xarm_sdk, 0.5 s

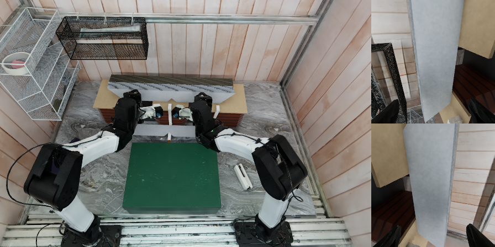R 465 -99 182, 94 -5 -33, 33 -2 95, 83. L 479 167 184, 94 -5 -32, -32 2 -95, 84. Camera -123 -11 898, 56 -2 -83, -2 -100 1
right.set_servo_cartesian([464.7, -99.1, 181.7, 109.1, -0.3, 87.0])
right.set_gripper_position(775)
left.set_servo_cartesian([478.9, 167.4, 183.6, -109.0, 0.4, -93.1])
left.set_gripper_position(782)

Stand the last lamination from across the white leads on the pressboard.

right.set_servo_cartesian([421.5, -98.1, 165.9, 141.8, 0.3, 87.1])
right.set_gripper_position(690)
left.set_servo_cartesian([435.2, 169.2, 164.7, -141.6, 0.5, -93.3])
left.set_gripper_position(687)
